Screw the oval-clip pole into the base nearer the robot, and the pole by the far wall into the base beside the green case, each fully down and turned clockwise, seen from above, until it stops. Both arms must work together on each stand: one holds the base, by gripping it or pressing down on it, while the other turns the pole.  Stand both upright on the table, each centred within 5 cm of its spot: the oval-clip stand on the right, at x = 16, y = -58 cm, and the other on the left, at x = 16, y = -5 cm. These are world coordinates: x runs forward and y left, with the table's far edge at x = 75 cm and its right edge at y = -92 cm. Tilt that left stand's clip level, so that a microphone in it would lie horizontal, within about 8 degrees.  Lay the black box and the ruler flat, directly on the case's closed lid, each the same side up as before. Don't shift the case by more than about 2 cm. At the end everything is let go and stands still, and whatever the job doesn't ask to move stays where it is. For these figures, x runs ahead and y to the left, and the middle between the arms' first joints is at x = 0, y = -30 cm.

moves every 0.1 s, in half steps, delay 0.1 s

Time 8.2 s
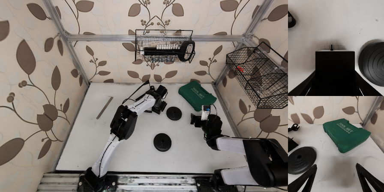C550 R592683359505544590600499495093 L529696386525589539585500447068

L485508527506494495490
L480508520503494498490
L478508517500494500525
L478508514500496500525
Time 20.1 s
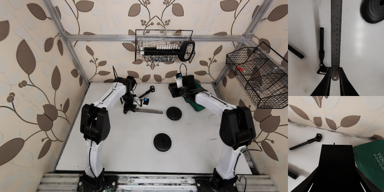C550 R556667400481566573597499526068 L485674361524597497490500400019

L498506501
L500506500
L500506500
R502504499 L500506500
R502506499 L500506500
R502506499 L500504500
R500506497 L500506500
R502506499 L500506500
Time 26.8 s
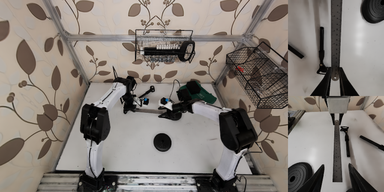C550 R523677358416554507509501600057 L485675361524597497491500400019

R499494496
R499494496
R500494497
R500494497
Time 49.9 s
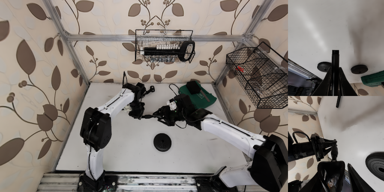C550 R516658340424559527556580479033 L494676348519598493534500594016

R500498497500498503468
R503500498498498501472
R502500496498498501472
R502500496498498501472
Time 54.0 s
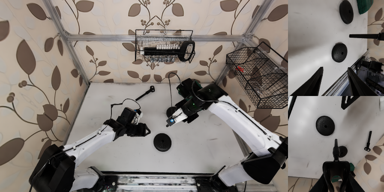C550 R546646332485597518436477573029 L504676322567572519573441465061

R532520463485460471490 L570450489628564470500
R523518467484480479490 L571446491633556473500
R518518471483488485490 L569442495638548473500
R515518471482494486490 L572456508619534474500
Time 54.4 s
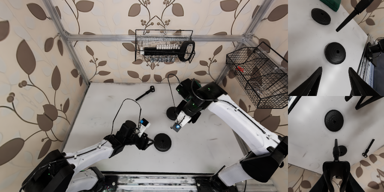C550 R548646331490598516424482562029 L511680314580555526549466420064

R515518473483496488490 L573472522599522475500
R513516475484498489490 L571482537572510475500
R510510480490500493490 L566482540552504475500
R507504487494500495490 L558470539539500472500
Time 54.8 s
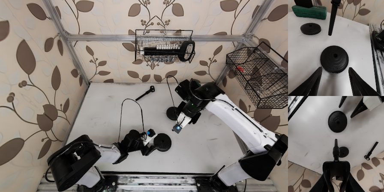C550 R550648329493599511422488561029 L519689315583547530539490408064

R506502491 L555462536532498473500
R502502496 L546450530528498474500
L535444523525500476500
L525444516521500479500
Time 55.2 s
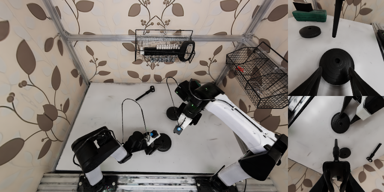C550 R550648328495599509421490561029 L523690318585541534539495408064

L520452513517500482500
L517460509515500486500
L517462509515500486500
L516466508513500487500
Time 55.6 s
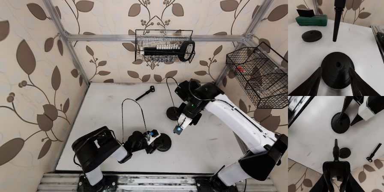C550 R550648328495599509421490561029 L524688318586538535539497408064

L512472506510500490500
L506482505507500492500
L502488503
L501496502
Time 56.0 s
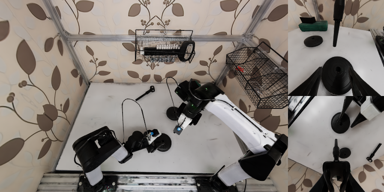C550 R550648328495599509421490561029 L526684319587532537539499408064

hold
hold
hold
hold
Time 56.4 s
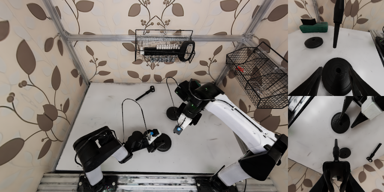C550 R550648328495599509422490561029 L526684319588531537539499408064

L502512496498492501500
L507522492498484501500
L507534490498476501500
L503540490497468500500
R488504491500494500490 L493538500498472497500
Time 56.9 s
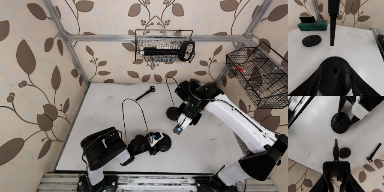C550 R550648328495599509422490561029 L529690316585533541543501410064

R475506484501488502490 L485532507499478496500
R455510471504478502490 L481526512500484493500
R442508464507472502490 L480526507498488494500
R437506460508468504490 L481532502496492498500
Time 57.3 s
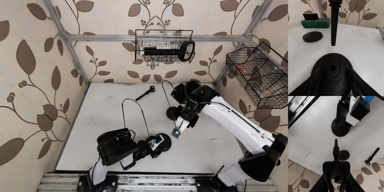C550 R544651323495600508416492553029 L529693316583529547549502413064

R435500461512468506490 L480540497492494503500
R447498470512472506490 L481542495490494507500
R456496476512476506490 L480542493487496510500
R476490491509484506490 L480542493487496513500
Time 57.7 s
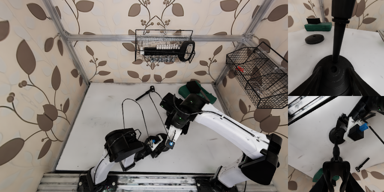C550 R534653316493599510409490539029 L529693317584524549550502413064

R490488500506492505490 L479542496487496513500
R499486506506496505490 L480542493487496513500
R501486504505496504490 L480542493487496513500
R502486503505496504490 L481542492487496513500
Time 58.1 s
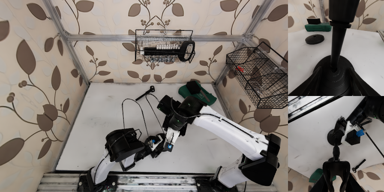C550 R533653316492599511408489537029 L529693317584524549550502414064

R502488503505496504490 L482542493487498513500
R502488503504498505490 L485538494487498513500
R501488502 L487538493489498511500
R502490499 L487538493489498511500
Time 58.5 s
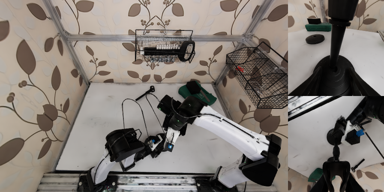C550 R533652316491599512407487535029 L529693317584524549551501414064

R499494498 L487536493489498511500
L485538494490498513500
L485538494490498513500
L487538493490498513500
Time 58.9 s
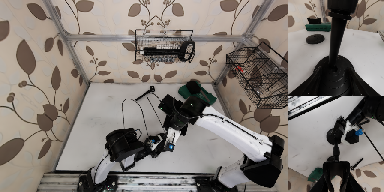C550 R533651316490599513407487535029 L529693317584524549551501414064

L487538493490498513500
L485538494490498513500
L485538494490498513500
R495502496500498500490 L485538494490498513500
R490504493500496500490 L487538493490498513500
R491504494 L485538494490498513500
R492504496 L485538494490498513500
R493504498 L485538494490498513500
R496504498 L487538493490498513500
R496504498 L487538493490498513500
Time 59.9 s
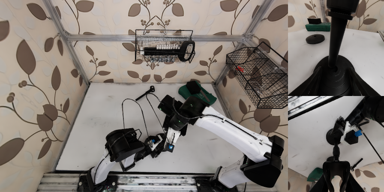C550 R532651316490599513407486534029 L529693317584524549551501414064

R497504500 L485538494490498513500
R499504498 L485538494490498513500
R500506500 L485538494490498513500
R500506500 L487538493490500513500
R500506500 L487538493490500513500
R502506499 L487538493490500513500
R502506499 L487538493490500513500
R502504499 L487538493490500513500
L487538493490500513500
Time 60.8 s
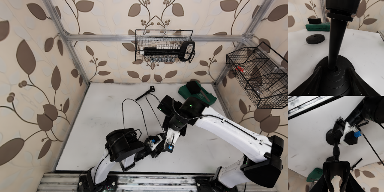C550 R532652315490599513407486533029 L529693317583524550551501414064

L487538493490500513500
R500504497 L487538493490500513500
R502506496 L487536493490500513500
R504510492 L487538493490500513500
R506510491500498500490 L487536493490500513500
R506506491 L487536493489500511500
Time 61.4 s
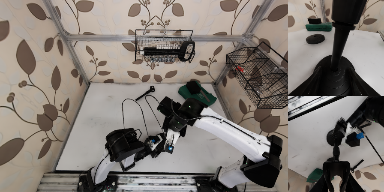C550 R532654314492599511406488533029 L529693317583524550551501414064

R508498491 L487536493489500511500
R513496487 L487534493489500511500
R516500485 L487536493489500511500
R518502484 L487536493489500511500
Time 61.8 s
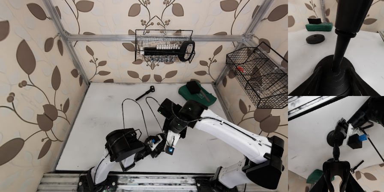C550 R533655314490599513406486533029 L529693317583524550551501414064

R518502484 L487534493489500511500
R508502494495500494490 L487536493490500513500
R497502502490500487490 L487536493490500513500
R490502510488500484490 L488534491490500510500
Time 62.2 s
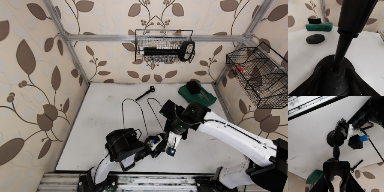C550 R533655314490599513406486532029 L529693317583524550551501414064

R485504514487500483490 L487534493490500510500
R487504513485500484490 L487536493489500511500
R485506514484500482490 L487538493490500513500
R489508511487522487490 L487538493490500513500
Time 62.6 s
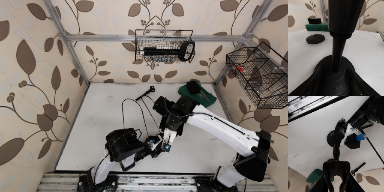C550 R529655316498600506406496533029 L529693317583524550551501414064

R492510509491542492490 L487538493490500513500
R496510505494576495490 L487538493490500513500
R497510502496600498490 L487536493490500513500
R497508502496604498490 L487538493490500513500
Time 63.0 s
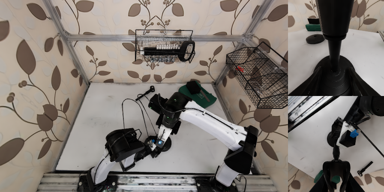C550 R528655318501600504418499557029 L529693317583524550551501414064

R498508501499598498490 L487536493490500513500
R498506501499570498490 L487536493489500511500
R500504500499544498490 L487536493489500511500
R500504500499522498490 L487536493489500511500
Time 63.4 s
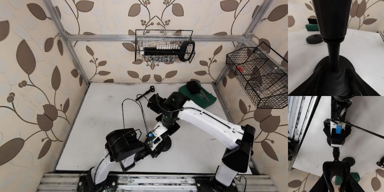C550 R528656318502600503444499583029 L529693317583524550551501414064

R500504500499512498490 L487536493490500513500
R498504501499508498490 L487536493490500513500
R498504501498506497490 L487536493489500511500
L488534491490500510500
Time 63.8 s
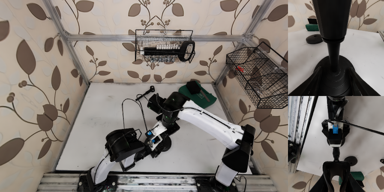C550 R528656318503600503449499586029 L529693317583524550551501414064

L487534493490500510500
L487536493490500513500
L487538493490500513500
L487538493490500513500
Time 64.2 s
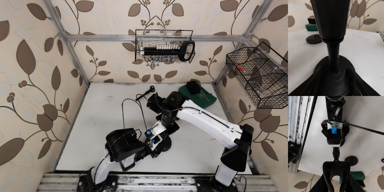C550 R528656318503600503449499586029 L529693317583524550551501414064

R502504499 L487536493490500513500
L487536493490500513500
R502508499498518501490 L487536493490500513500
R502512499496536505490 L487534493490500510500
R502512499498564507490 L488534491490500510500
R502512496496586505490 L487536493489500511500
R501512494496600505490 L487538493490500513500
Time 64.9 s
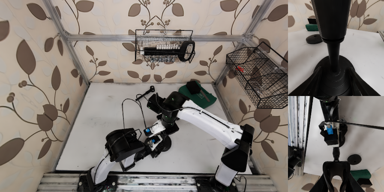C550 R528656318503600503470498595029 L529693317583524550551501414064

R501512494495608504490 L487538493490500513500
R501512494497612502490 L487538493490500513500
R499512496497614502490 L487538493490500513500
R499512496497616502490 L487538493490500513500
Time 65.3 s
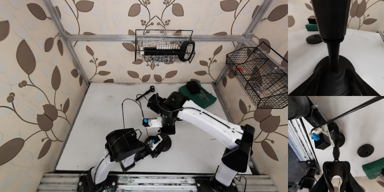C550 R528656318503600503520497598029 L529693317583524550551501414064

R500512497497618502490 L487538493490500513500
R500512497497606502490 L488538491490500513500
R499512498497596502490 L488538491490500513500
R498512501498568501490 L488538491490500513500
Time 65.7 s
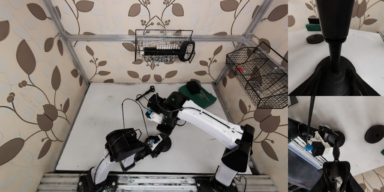C550 R528656317503600502563497578029 L529693317583524550551500414064

R497512502498544501490 L488536491493500513500
R496512505498526501490 L488536491494500515500
R495512506500518503490 L488534494495500514500
R495512506501514502490 L488534494495500514500
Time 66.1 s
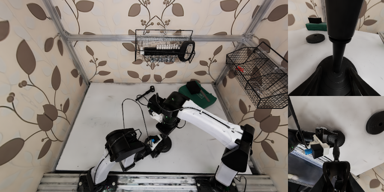C550 R529656317504600500573497568029 L529693317583524550552498414064

R495512506501512502490 L488534494495500514500
R495512506501512502490 L488534494495502514500
R495512506501512502490 L488534494495500514500
R495512506501510502490 L490534493495502514500
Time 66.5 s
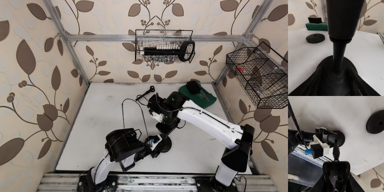C550 R529656316504600500574497567029 L529693317583524550552498414064

R495512506501510502490 L490534493495502514500
R495512506501510502490 L490534493495502514500
R495512506501510502490 L490534493495502514500
R495512506501510502490 L490534493495502514500
R495512506501510502490 L480502487495502514500
R495512506501510502490 L472472483495502516500
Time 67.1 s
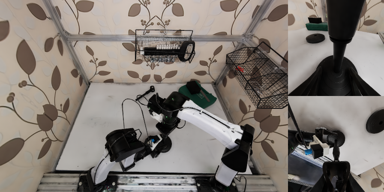C550 R529656316504600500575497566029 L528693317583525550552498414064

R498500507502508503490 L444436467486502528500
R502488506505506506490 L429400456484502535500
R509470506507504510490 L424384490483500533500
R516452505510504513490 L413412518476500541500
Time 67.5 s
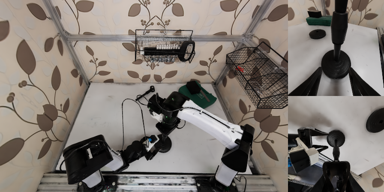C550 R529656316504600500576497565029 L518677312579537548553498415064

R542450498509504511490 L418488573470498550500
R565448493507502510490 L432522602470504546500
R595450485508502507490 L453524619477510533495
R609454482509500506490 L471498630487516520495
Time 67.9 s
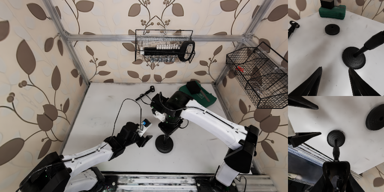C550 R535655316503600498578498563029 L502682330559567544563496422063

R617462478510496507490 L488458645502518506494
R618466480512494506490 L496440659511518501500
R615470482512494506490 L492442664511516501494
R612472485513492507490 L487450664509514506500
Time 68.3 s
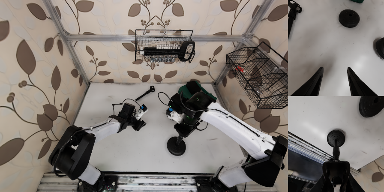C550 R553653312503600497579499561029 L496685353553576537564493423056

R613476484514490505490 L482454665508512507494
R614480481514490505490 L480456664507510510500
R613480479512488503490 L477458664507510510495
R611482478514488502490 L474458663506508511500
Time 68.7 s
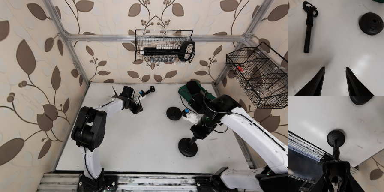C550 R571653310502600498581500559029 L492685380546582534565494424049

R595488480508486501490 L485474648506508508500
R580496479504484499490 L494488630505508506500
R553506484504484499490 L505498592506508505500
R534514489506484498490 L514498567508508501500
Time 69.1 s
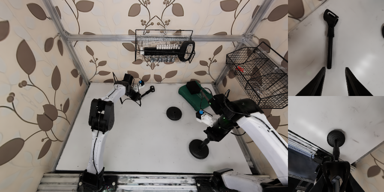C550 R585655307502600495580501559029 L490689403542585531565495424048

R520510493510486500490 L511480537512508499500
R513508500513490500490 L510458533518508497500
R510506503511494501490 L510444530520508497500
R508506504510496500490 L511440534524506495500
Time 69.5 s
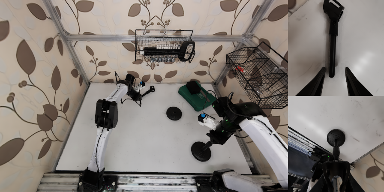C550 R587656305502600496578501563029 L489694403541588525565492424048

R508504507508496501540 L512440539525506493500
R506506508507496500540 L512446536524506495500
R506504508507498500540 L511448534524506495500
R505496506510498500513 L510454530521506494500
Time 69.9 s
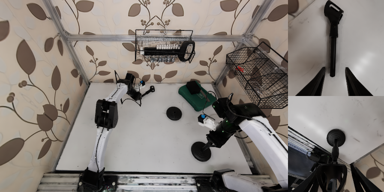C550 R587657306502600496577501564072 L490691405541586529564495423048

R505492504510498500507 L506466518514504495500
R504492499507500500500 L504472509508502497500
R503494498 L504476505
R503498498 L502478503
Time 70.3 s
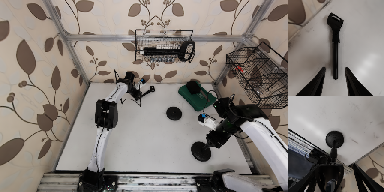C550 R588657307502600500577499564079 L491689407543584533563498422048

L500484500
L499488498
L499488498
R480486520505500506500 L499490498
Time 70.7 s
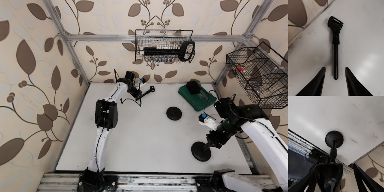C550 R588657307502600500577498564079 L491688408544584533562499422048

R461472545511500511500 L499494498
R435460590520500520500
R415454623525500526500 L498504497
R412470648525506526500 L498506497
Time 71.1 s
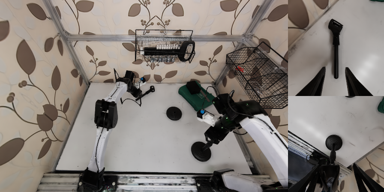C550 R582652316497600506576498565079 L491687408544583534562499422048

R413484660525512523500 L498506497
R426508657524530515500 L499504498
R438522653524548509500 L499504498
R452536645526568505500 L499504498
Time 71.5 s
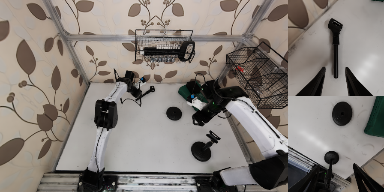C550 R572654337493599515582497558079 L491687407544584533562499422048

R465540642530582503500
R470544642534590502500
R472542645538594501500
R472542647544596504500
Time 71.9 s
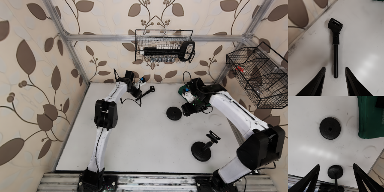C550 R568664354503597524597491523079 L491687407544584533562499422048

R473542649546596505500
R477544651552596508500
R478546653554594509500
R492556634547574509500
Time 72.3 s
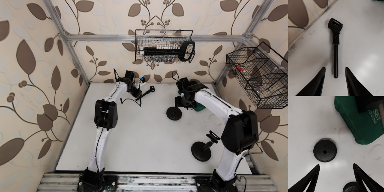C550 R565675373518592535597489479079 L491687407544584533562499422048

R501562620540554507500
R511556593529534505500
R510544578524520505500
R509518561520514503500
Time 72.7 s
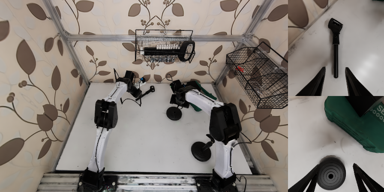C550 R565687384524589540592494460079 L491687407544584533562499422048

R504500548518510501500
R495492536516506501500
R496494531513506500500
R495496526511506501500
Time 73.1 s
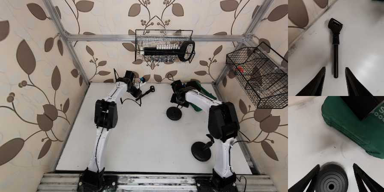C550 R567687387524587542591495458079 L491687407544584533562499422048

R495496526510506500500
R496498521508504501500
R499502511
R501502504
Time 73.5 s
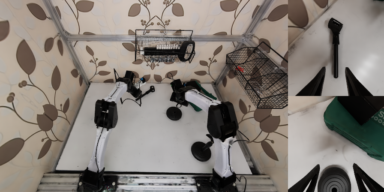C550 R566686390524586546590498456079 L491687407544584533562499422048

hold
R500504497
R500504497
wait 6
R496518501503496498500 L500518500500500500494
R492534503506492495500 L500534500500498500494
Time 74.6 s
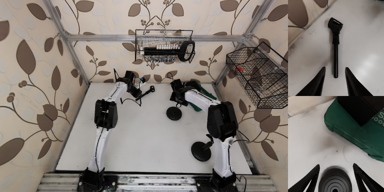C550 R566687391524585547590499456079 L491688407544584533562498422045

R492554506510488493500 L500552500500498500493
R489560511512486493500 L501554504
R484552509511488494500 L504544512507498500500
R481540505510492497500 L504540515509498498500
